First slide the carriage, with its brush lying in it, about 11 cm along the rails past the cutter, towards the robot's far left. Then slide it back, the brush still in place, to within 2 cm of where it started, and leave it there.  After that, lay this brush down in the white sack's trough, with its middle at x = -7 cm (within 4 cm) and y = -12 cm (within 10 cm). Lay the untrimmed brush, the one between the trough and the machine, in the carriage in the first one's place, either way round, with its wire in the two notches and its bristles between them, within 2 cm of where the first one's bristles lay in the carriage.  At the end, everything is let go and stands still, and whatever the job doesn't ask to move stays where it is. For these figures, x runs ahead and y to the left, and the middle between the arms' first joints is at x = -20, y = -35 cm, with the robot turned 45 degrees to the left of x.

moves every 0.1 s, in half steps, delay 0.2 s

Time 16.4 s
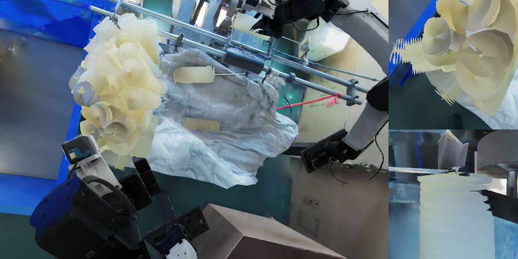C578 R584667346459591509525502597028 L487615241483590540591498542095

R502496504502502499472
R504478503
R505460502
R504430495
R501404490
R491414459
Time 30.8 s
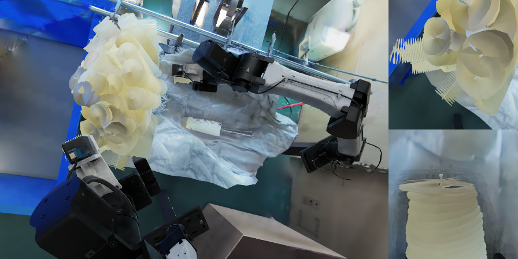C578 R540682310466591524504476597055 L487615241483590540591498542095

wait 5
R502504499499500498491
R502504499499500498491
R502502499499500498495
hold
hold
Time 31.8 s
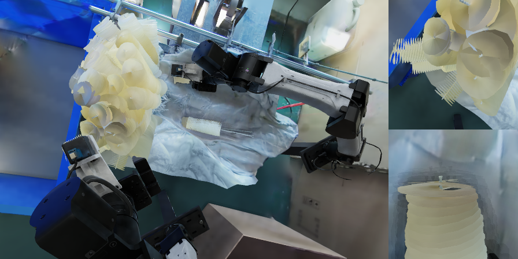C578 R539682310466591524505476597047 L487615241483590540591498542095

hold
R503504501502500499489
R503508501502500499489
R503506501500500500460
R503504501500500500464
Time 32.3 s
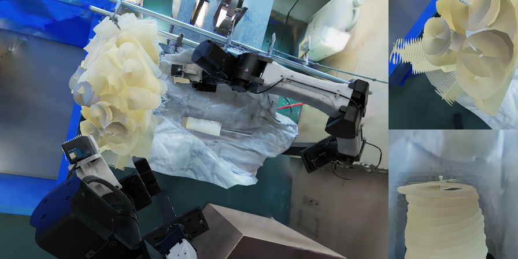C578 R539683310466591524504477597039 L487615241483590540591498542095

R503502501500500500472
R502502499500500500472
R502502499500500500472
R501484493
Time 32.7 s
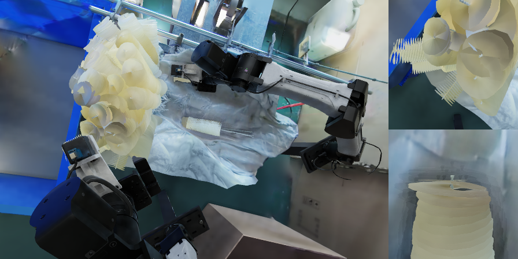C578 R539683310467591523504477597029 L487615241483590540591498542095

R499468487
R515436478496504502490
R531406469490510503490
R550370459483516507490
R564338454477520513490
R542356465484516516490
R551362476482518517490
